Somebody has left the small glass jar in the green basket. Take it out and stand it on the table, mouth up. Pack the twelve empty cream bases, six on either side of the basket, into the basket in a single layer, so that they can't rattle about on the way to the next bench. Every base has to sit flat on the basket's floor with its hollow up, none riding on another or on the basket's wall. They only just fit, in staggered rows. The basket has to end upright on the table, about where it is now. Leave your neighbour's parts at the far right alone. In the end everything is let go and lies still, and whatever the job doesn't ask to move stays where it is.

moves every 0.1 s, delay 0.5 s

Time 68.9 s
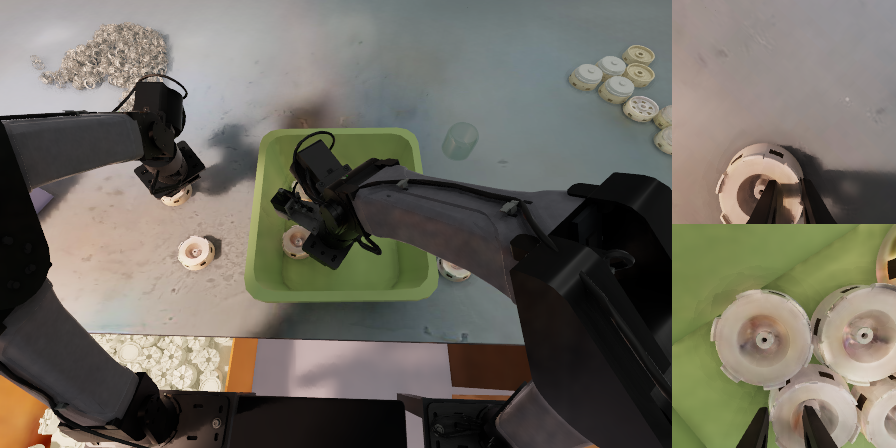C565 R495643302476596516549498587026 L417647342472589535576499565020

R538425500515517516500 L566440476517525499490
R559438502510528515500 L565441475517525499490
R580466503501540513500 L568448473516526498490
R588486502495546512500 L571455471514527498490
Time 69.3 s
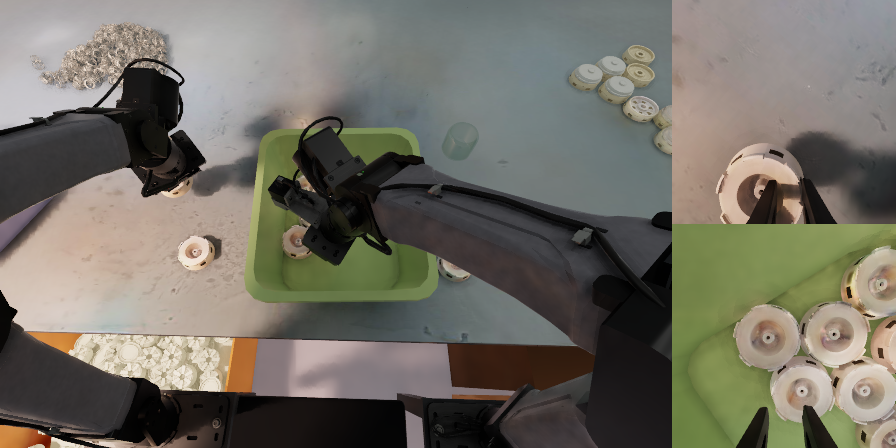C565 R494628303467590528550492586026 L429629339478584550583489554020

R590502501490551512500 L575467469511528498490
R590510500488555512500 L576474468508529499490
R588518500485558512500 L577483467506528499490
R586524500483559512500 L578486467504528499490
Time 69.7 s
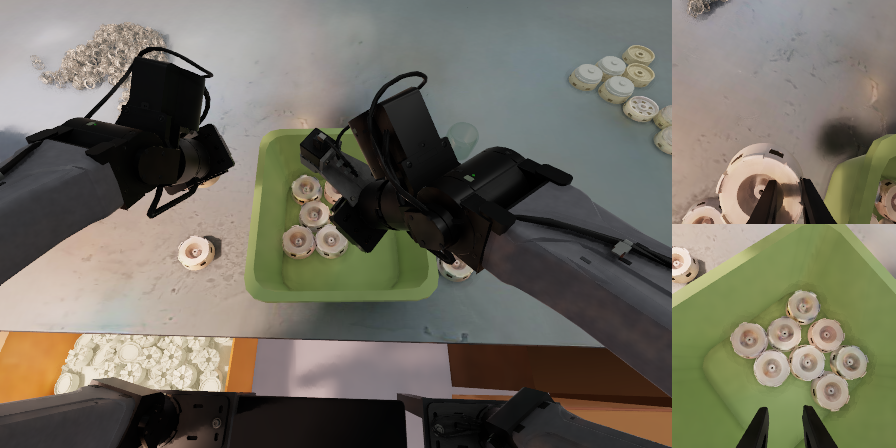C565 R509606306462578550570489571026 L451611333495574567594480528020

R583533499479560512500 L579486468504527499490
R581542498475561512500 L581487471504526499490
R574545498475558512504 L581499474502524502490
R570537501478556510500 L578510475500522504490
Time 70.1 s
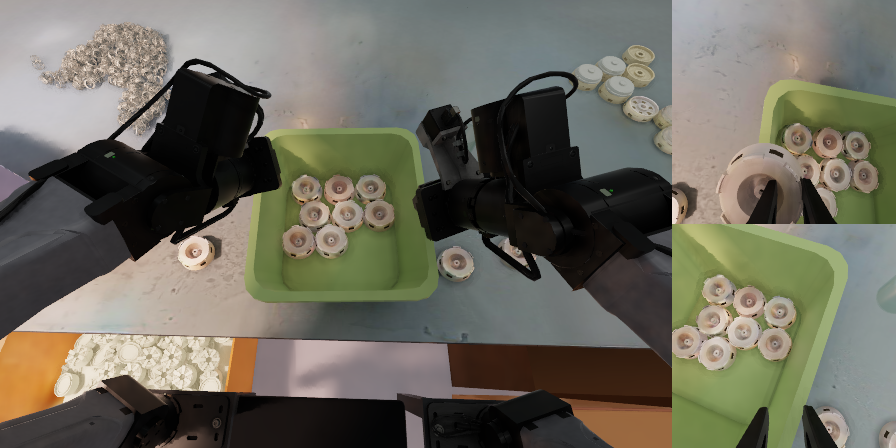C565 R538608307484581557597504522026 L478605322518570569597478498020

R552531503482543507500 L560533483496516508490
R536531502483531505500 L543550489494511511490
R517527499486518504500 L525559496493507513490
R508524497488510503500 L517559500493505513490
